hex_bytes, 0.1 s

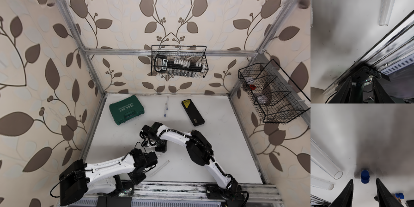R 44 896 335, 23 97 -2, 9 0 100, 39. L -122 845 150, -16 98 -13, 61 -1 -79, 36. Camera 918, -1 78 63, 100 1 0

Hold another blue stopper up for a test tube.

8048007F88008008009068008008008008008009D3
